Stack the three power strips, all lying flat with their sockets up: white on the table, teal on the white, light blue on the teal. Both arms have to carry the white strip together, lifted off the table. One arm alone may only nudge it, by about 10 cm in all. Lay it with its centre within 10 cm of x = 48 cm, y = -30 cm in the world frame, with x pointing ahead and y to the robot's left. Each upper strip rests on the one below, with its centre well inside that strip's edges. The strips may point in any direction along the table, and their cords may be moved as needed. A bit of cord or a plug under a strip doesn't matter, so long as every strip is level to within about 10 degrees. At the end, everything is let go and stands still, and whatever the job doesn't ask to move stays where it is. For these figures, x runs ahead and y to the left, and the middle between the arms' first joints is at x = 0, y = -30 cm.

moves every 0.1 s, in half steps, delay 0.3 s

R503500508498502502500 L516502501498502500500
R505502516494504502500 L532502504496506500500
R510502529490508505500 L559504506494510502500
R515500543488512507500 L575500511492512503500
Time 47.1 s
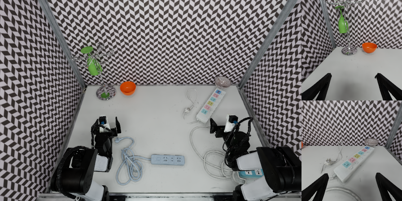C552 R590689367494513599600503506094 L437688367485510598599504515095

R519498545487514509500 L577494513494512502500
R521506545485516511500 L575494513492510503500
R521514543481516511500 L573498511492508503500
R521516543481516511500 L579500511490508503500
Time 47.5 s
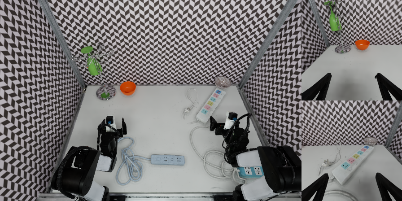C552 R591689371496517599600505503094 L447690367493514599600505507095

R516516533483512509500 L553498509494504500500
R516516531483514509500 L553504509492504501500
R518516535483514509500 L559510508490506501500
R521512543483516511500 L577510513488510501500
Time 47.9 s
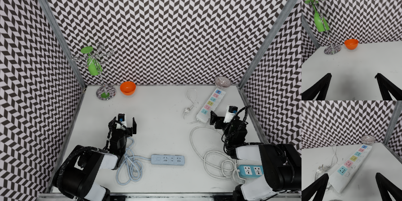C552 R593688378501523597600509497094 L462690369501517598600507497095

R516510535487514509500 L561508510490508501500
R518512533485514509500 L559512510488506503500
R520514535483514509500 L563516508488506503500
R523510543481516509500 L583516511486512503500
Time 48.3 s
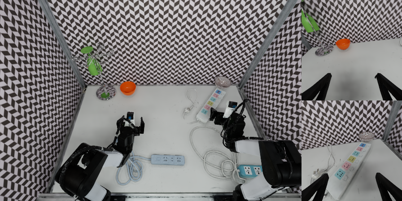C552 R595689384505530595599512491094 L473690370508521598599508491095

R520508533487514509500 L561512508490508501500
R520512529485514509500 L559510508490508501500
R520516531483516509500 L565512508488508503500
R523514541481518509500 L583512511488512503500
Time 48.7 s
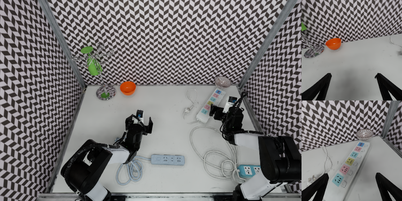C552 R597690390509536593598515485094 L484691371514526596598508484095

R520508533486514507500 L565510508490508503500
R522510529484514507500 L561514508488508503500
R522514531483516509500 L565518508486508503500
R523512541483518509500 L583516511486512503500
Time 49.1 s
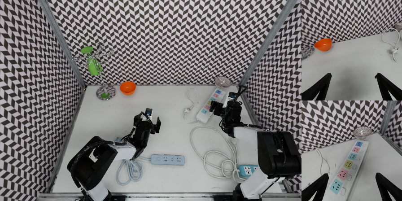C552 R599691395513543590596518478094 L496691373520530593597508476095

R520508531486514507500 L567512506490510503500
R520512527484514507500 L566516504488510503500
R522516529483516509500 L570518503488512503500
R525512538481518509500 L589516508486516503500
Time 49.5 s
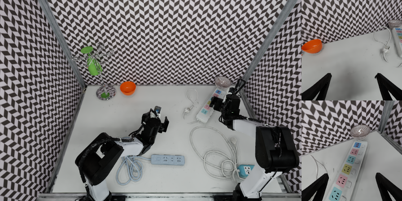C552 R601691401516549586594519472094 L507692375525534591595508471095

R520510527484514507500 L570514503488512501500
R522512525484514507500 L568514502488512503500
R522516525482516507500 L572518501486514503500
R524516536481518509500 L589520506486516503500
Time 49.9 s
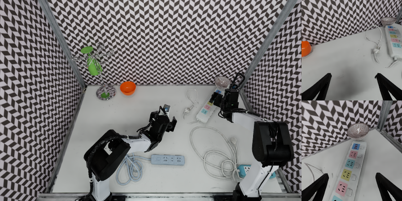C552 R603692407518555582592521466094 L518693376530538587593508464095

R520514525484514507500 L570518501488514503500
R522514523482514507500 L570520499486514503500
R522518523480516507500 L574520499486514503500
R524516534480518507500 L590520504486516503500
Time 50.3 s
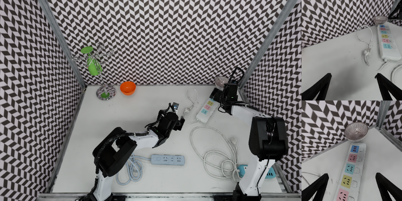C552 R605692413520560577589522459094 L530693378536542583590507457095

R519516521484514505500 L570518497488514503500
R521524517482514505500 L568526496486514505500
R521528519480516507500 L572530497486514505500
R524528532480516507500 L588532504486514505500
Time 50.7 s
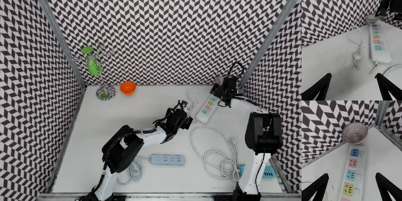C552 R607693419522565572586523454094 L542694379541546579587506451095

R521524519482514505500 L568530498488512503500
R519530509482514505500 L560534492486512505500
R518532505482512505500 L550536495488510505500
R517530513486512503500 L554532500490508503500
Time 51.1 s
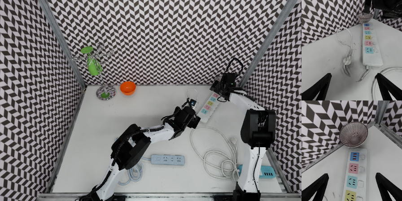C552 R609694424523570567582523448094 L553696381546549574583505445095

R517530511486510503500 L550532497490508503500
R516528505488510503500 L542530493490508503500
R514522503490508501500 L534524492492506503500
R514518501490508501500 L528520494494504502500
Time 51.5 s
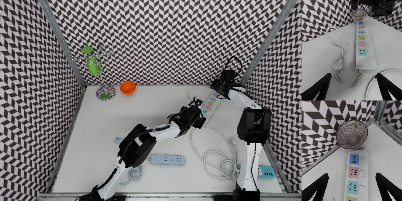C552 R610697428524574563580522444094 L561699381549553570581503441095

R514516503492508501500 L526520494494504502500
R514516503492508501500 L526520494494504500500
R514518501492508501500 L524522494494504500500
R514518501492508501500 L524522494494504500500
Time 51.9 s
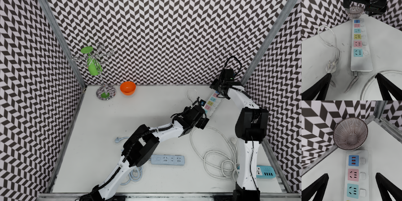C552 R611699429524576560578521442094 L566701381550555567579503439095

R514516499494506500500 L522520495
R512514495494506498500 L518516495
R512512495494506498500 L514514493
R510512495496504498500 L510512495
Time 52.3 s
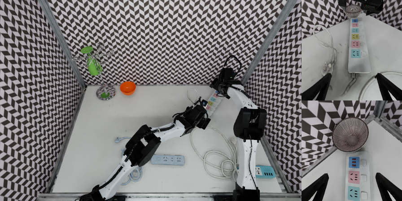C552 R611700431524578558577521440094 L568702381551556566578502438095

R510510497496504498500 L510512495
R508510497 L510510495
R506510498 L510510495
R504504498 L506508496
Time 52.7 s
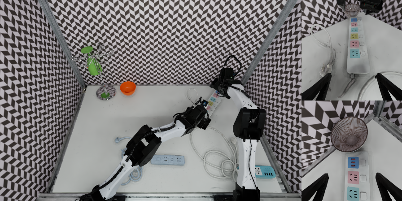C552 R612701430524578557577521439094 L569702381551556565578502437095

L502504498
R500496500
R500496500
R500496502
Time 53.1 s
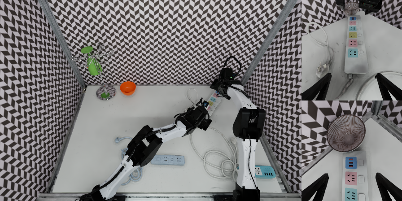C552 R613702430526579555576519438094 L570704381551557564578501437095

R500496502
R500496500
R500496502
hold
R500496502
R498496502
R500508506 L509508507
R503522512 L517520513
R507546520 L532538522
R510568527 L538558526
R510574527 L532564526
R510568525 L524564523
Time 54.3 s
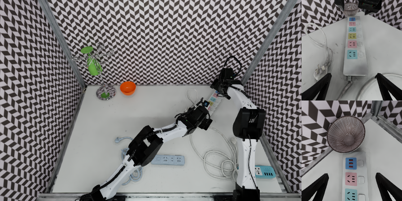C552 R613703431526579556576519438094 L572705382552556565578501437095

R506546524 L515550517
R504526524506500500500 L509534515
R499508522508498499500 L503518510
R499502516506498500500 L499508508
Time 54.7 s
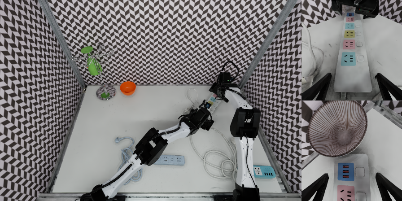C552 R615715433526581553575517436094 L578715386552556565578501437095

R497502510 L496504506
R497504508 L496504504
R497506508 L496508502
R499508508 L494508504
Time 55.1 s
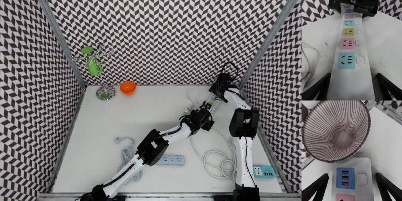C552 R616716435527580554575518437094 L579717387552556564578501437095

R498506506502498500460 L496508504500502502460
R498506504502498500460 L498506502500502502460
R496504502500498500460 L500504500500502502460
R496504500500500502460 L500502500500502502460
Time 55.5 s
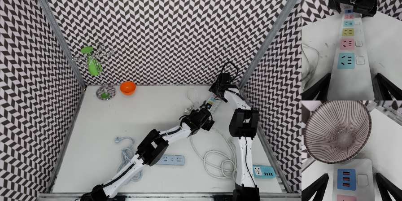C552 R616716435527579555575519437085 L579717387552556564578501437085

R496504500500500502460 L500502500500502502460
R496504500500500502460 L500502498500502502460
R488494493 L491494491
R479488485 L483486483
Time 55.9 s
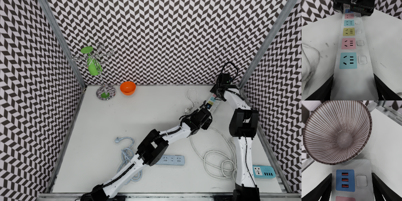C552 R616716436527579555575519437073 L579717387551556565578501437070

R472474476 L472472476
R468458470 L464458468
R468448472 L464448470
R470438476 L466438474
R483438483 L477444483
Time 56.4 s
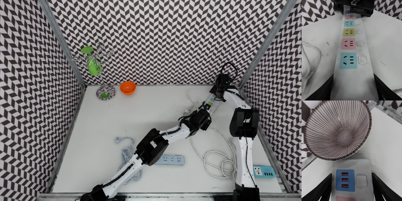C552 R614716434527579555575519437073 L577717386552555565578501437070

R493440486 L485448489
R501440490 L494450494
R501440490 L494452494
R501440490 L494450494
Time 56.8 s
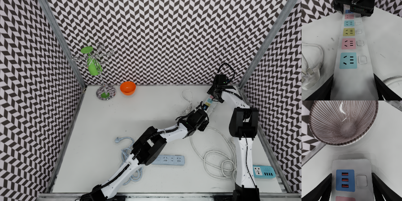C552 R610716432525580554575519436073 L573716383551558564578501437070

R501440490 L494452494
R502440494506500496490 L496454496
R502444500508498495490 L498460500
R502456504508498495490 L500472504
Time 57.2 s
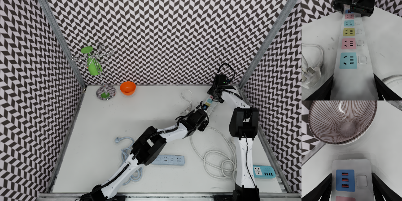C552 R610716431525581553574519436073 L572715383551559563577501436070

R500478506504496498490 L500488504
R498498506
R498504506 L500506502
R498504506 L500506502
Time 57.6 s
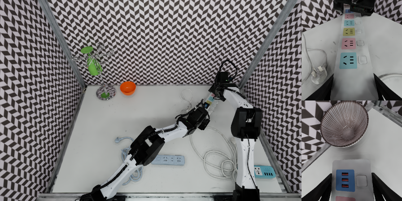C552 R610709430527580554574519435073 L572709382552557563577502436070

R498504506 L500506502
R498504506 L500506502
R498504506 L500506502
R498504506 L500506502
R500506504 L502506500
R500508502 L502508498
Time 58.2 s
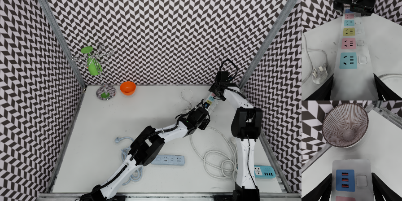C552 R610708430527579555574519436073 L572709382552557564577502436070

R498512502 L502508498
R498512502 L502508498
R490510495500504500490 L486508495498504500490
R483508487500508500490 L472508494498508500490
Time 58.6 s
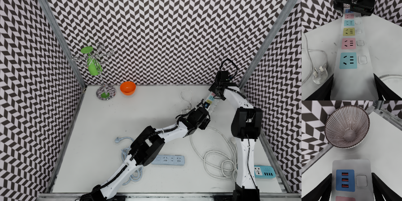C552 R610707430527579555575519437073 L572708382552556565577502437070

R468508472500516500490 L443504490498516500490
R455500463502524500490 L421494487498522502490
R457480463506526498490 L419480491500524502490
R466452464512530495490 L424462499506528500490
R471440460514532493490 L426454501510530495490
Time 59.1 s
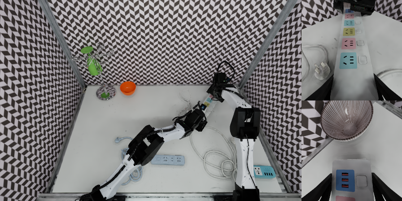C552 R606712428526581552574518435073 L567713380553558562576500435070

R467448454512534493490 L420458497508534495490
R482456463510528493490 L444462498506526496490
R481462461508528493490 L444466496506528494490
R479466451506530494490 L439468492503530492490
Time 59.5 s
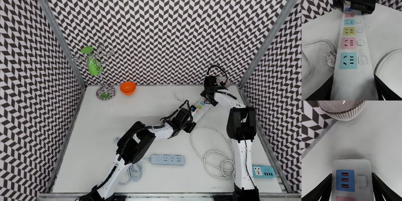C552 R596713422531582549567518428073 L553713379558560556569501428070

R468468442506534494490 L425468487503534492490
R481468453506530494490 L447466489504528494490
R481466451506530494490 L447466489503530492490
R478466443503532492490 L441468488501532490490
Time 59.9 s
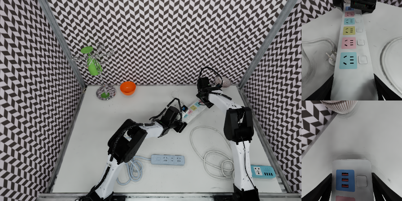C552 R589712417536581546560518422073 L542713378562560550562501422070

R464466434503536492490 L425468485501534490490
R479466447505530492490 L445466486501528490490
R476464445505530492490 L445464486501530490490
R472468440503532490490 L441468484499530490490
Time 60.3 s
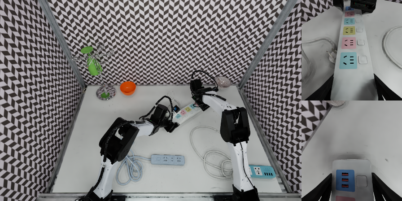C552 R581712412541581542551518416073 L531713378567560543553501415070

R460468432503534490490 L427468481499534490490
R470472444503530490490 L445470482499528490490
R474488442501528488490 L450480477495526492490
R480502439497528488490 L458492473489524493490
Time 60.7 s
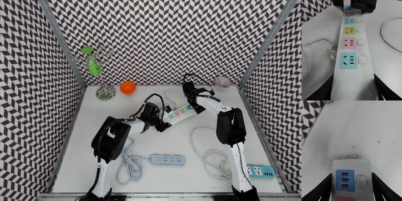C552 R574710406545581539542519411073 L520712378572559537544502410070

R478510439495528488490 L456496471488524493490
R480510443497526488490 L460494471490522495490
R489506449497524486490 L470490472492520495490
R497502456499522486490 L480488475492518495490
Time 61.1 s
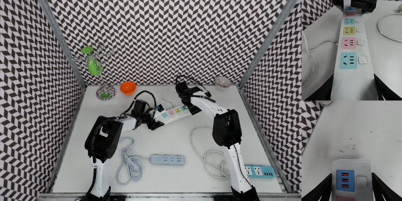C552 R567707401548580536534521408073 L510710379576557531535504406070

R502498462501520486490 L486486477491516493490
R506496466501520486490 L491484481494514494490
R506498468503518486490 L493486478494514494490
R504498470503518486490 L491486481494514494490
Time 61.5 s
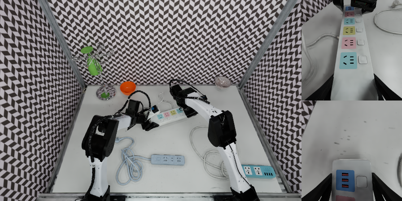C552 R562709397549581532529520406073 L504712378578558525529502404070

R504498468503518486490 L491488481494514494490
R508498473503518486490 L497488480493512492490
R514498475503516484490 L503488480493512492490
R519498479503514484490 L509488481493510492490
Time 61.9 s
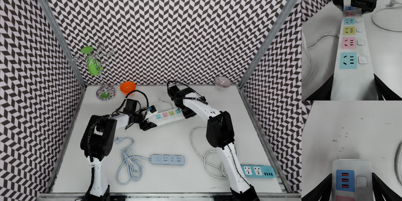C552 R559709395549581530526520405073 L501711377578558523527502404070

R521498481503514484490 L511488481493510492490
R521498481503514484490 L511486483493510492490
R521498483503514484490 L511486483493508492490
R521498485505512486490 L509488485496508494490
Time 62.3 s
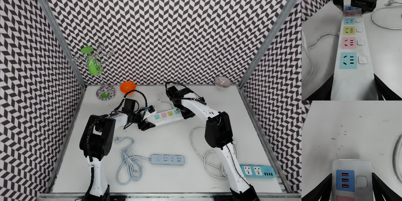C552 R558709394550582530525519405073 L500711377578558522526502403070

R521500491505510486490 L509488489496506494490
R520500497505508488490 L508488493498504494490
R518500501505506490490 L508490495498502494490
R516502503505504492490 L508492495498502494490
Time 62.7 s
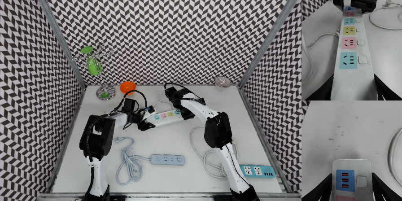C552 R558709392552581527523518404073 L499711376579558520524501403070

R514502505504504494490 L506492496496500494490
R512502507504502496490 L506492498496500494490
R509500507 L504492498496500494490
R505500508 L502492498
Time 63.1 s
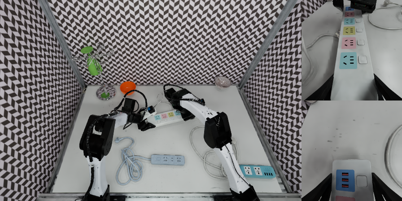C552 R559709390555579527521518404073 L500711376580558519522501402070

R504498506 L502494498
R504496506 L502494498
R504498506 L504494498
R502498506 L502496498
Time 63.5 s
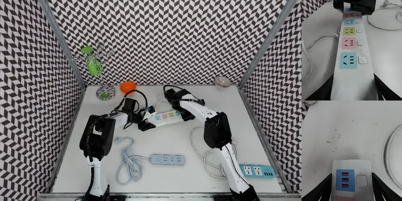C552 R559709390556579526520518404073 L500711375580557518522501402070

R502498506 L502498498
R500496504
R500496504 L502500496
R500496504 L500500496
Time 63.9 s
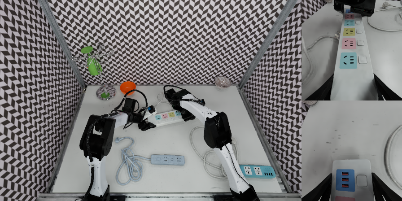C552 R560709390556578526520518404073 L501710376580556518522501402070

R500498504 L500500496
R500498504 L502500496
R500498504
R500498502
R498498502
hold
R500496502
R498496502
R496500494 L495504490
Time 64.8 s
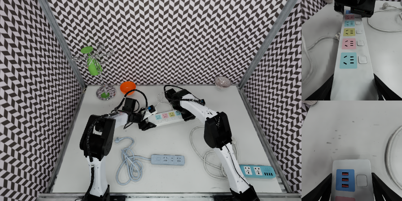C552 R560709391556578527520518404073 L501710376581556518522501402070

R491504489 L493510482
R486514477 L486520473
R484518469 L482528463
R484520477 L480532471
R483524487 L479534479
R483528491 L479536483
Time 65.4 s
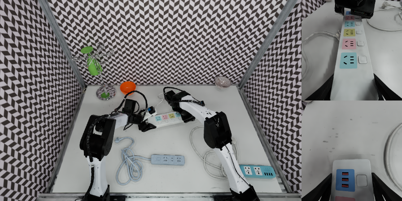C552 R560712389557578526520517404073 L501712374581556518522499402070

R483534491 L479538483
R483532491496500506490 L479538483
R483530489494500506490 L481538481494500502490
R485530489492498507490 L481538479492500505490
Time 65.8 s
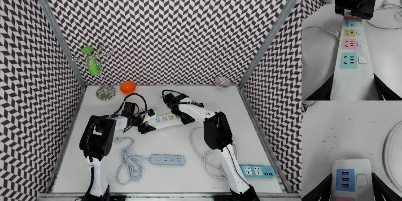C552 R559713388559576529520520404073 L500713373582555520522502402070

R485530489492498507490 L481538479492500505490
R485530489492498507490 L481538479492500505490
R485530489492498507490 L481538481492500505490
R485530489492500507523 L481536481492502505525
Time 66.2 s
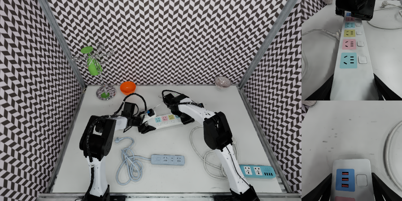C552 R559713388559575529520521404072 L500713373582554520522503403070

R485530489492500507523 L481536481492502505525
R485530487491500509520 L481536483494500506522
R484534469481502513500 L483542509509494519500
R484530465479502513500 L487542519514492525500
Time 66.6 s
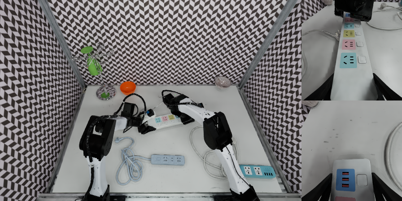C552 R559713390560573532522524405084 L500713371584551516520498402082

R484526465481502515500 L486536525516490525500
R480512465481502515500 L478522526516490523500
R478496467483502513500 L472506526514488523500
R472464470489504513500 L457478521511488519500
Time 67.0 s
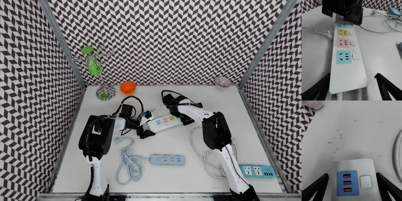C552 R559714391561571534523525406094 L499714367587548511517491402093

R466436472493504512500 L445454516509488519500
R485432455493506512500 L444434498510492523500
R508436433489508513500 L451422481512496527500
R537452415487510515500 L475438460510502533500
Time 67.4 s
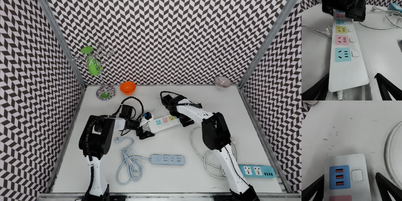C552 R557712388560574531523521405094 L498715366586550511516493402093

R547448419491512519500 L492458446508504538500
R549450427497512522500 L502476436507506542500
R527462456504510524500 L501490450506504538500
R529474458501512522500 L499492452509502540500
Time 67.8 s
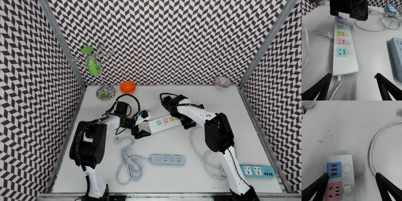C552 R560708378562574525522514403094 L493704361583555510516494401093

R533478456501512522500 L497490452511502541500
R544480439497512522500 L502486440513504543500
R533474454501510522500 L499484458514504537500
R529472458504510524500 L495488458512500537500
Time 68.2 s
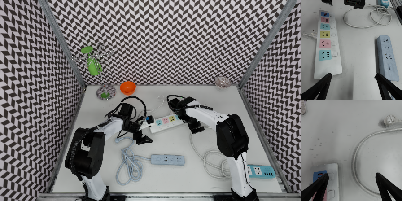C552 R567704368561576521519512403094 L497702350577564502509493401093

R531476454501510522500 L495494456510500537500
R542482437497510522500 L498494444511500539500
R531480452497508520500 L497492460512498533500
R529480452499508520500 L494502466514494531500
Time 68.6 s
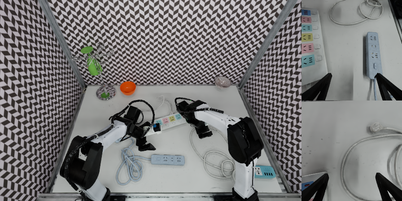C552 R576702360560578517514511402094 L501700339569573497501494400093

R531482450499506520500 L492512470514492529500
R544486433495508520500 L496518462514494529500
R533484450497508520500 L499508478518494525500
R529482454499508520500 L494500496519490519500
